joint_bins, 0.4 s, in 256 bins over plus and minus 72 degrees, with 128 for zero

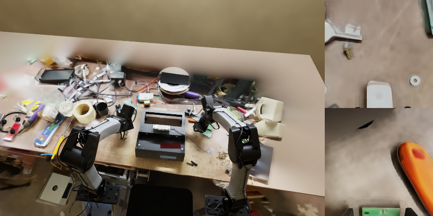R joints 15 119 84 -46 -11 -48, 401 -167 23, 11 23 -97, 90 -44 -1, 50. L joints -15 99 54 -23 -17 -36, 364 260 27, 41 19 -89, 40 -92 -1, 40. Camera -97 11 971, 54 3 -84, 9 -100 2

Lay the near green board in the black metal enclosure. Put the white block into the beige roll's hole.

128 128 128 128 128 128 136 128 128 128 128 128 128 109
